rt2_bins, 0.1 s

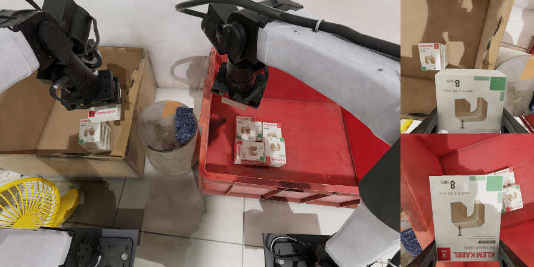R 358 -75 284, 23 -9 -97, -36 -93 0, 65. L 327 243 293, 22 2 -98, 18 -98 2, 65. Camera 46 6 730, 43 1 -90, 3 -100 0

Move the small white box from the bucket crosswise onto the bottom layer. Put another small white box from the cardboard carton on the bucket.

0 130 122 121 128 127 115 106 128 122 128 128 128 129 106
